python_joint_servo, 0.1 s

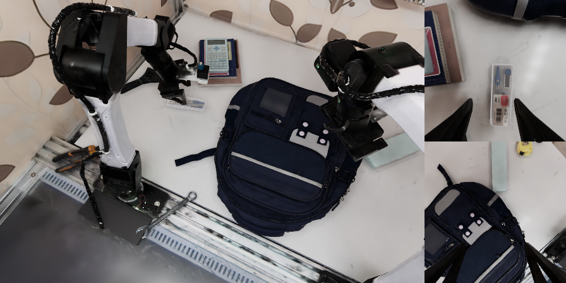R joints 41 102 97 -85 22 86, 286 -137 186, 26 -28 -93, -71 -71 1, 93. L joints 13 104 65 -47 22 85, 334 319 44, 16 -34 -93, -95 -30 -5, 67. Camera -122 2 706, 44 22 -87, 43 -90 0
right.servo_j([0.720, 1.788, 1.693, -1.481, 0.388, 1.509])
right.gripper.move(0.093)
left.servo_j([0.231, 1.809, 1.137, -0.827, 0.390, 1.491])
left.gripper.move(0.067)

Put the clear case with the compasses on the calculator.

left.servo_j([0.225, 1.814, 1.154, -0.895, 0.417, 1.513])
